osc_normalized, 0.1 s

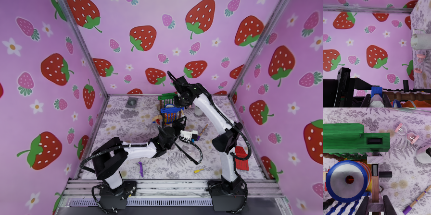R 426 -56 260, 50 9 -86, 16 -99 -1, 18. L 310 -74 254, 81 -58 0, 0 -1 -100, 15. Camera -124 55 882, 64 0 -77, 0 -100 -1

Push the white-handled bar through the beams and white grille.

[0.000, 0.000, 0.000, 0.000, 0.000, 0.000, 1.00, 0.000, 0.000, 0.000, 0.000, 0.000, 0.000, 1.00]
